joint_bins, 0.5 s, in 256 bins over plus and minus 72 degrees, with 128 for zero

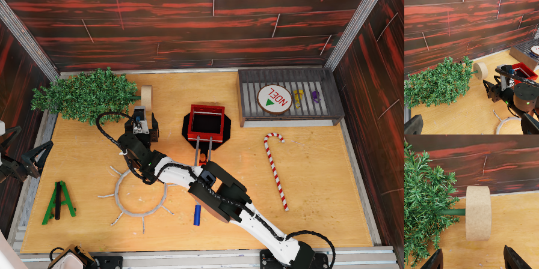R joints 61 150 111 24 52 18, 471 161 113, 98 6 -16, 4 -99 -10, 61. L joints 46 58 66 -47 66 36, 269 352 364, 87 -41 -27, -43 -90 0, 90. Camera -20 -46 924, 46 0 -89, -2 -100 -2

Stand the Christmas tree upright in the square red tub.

123 139 146 122 124 127 155 128 128 128 128 128 128 255
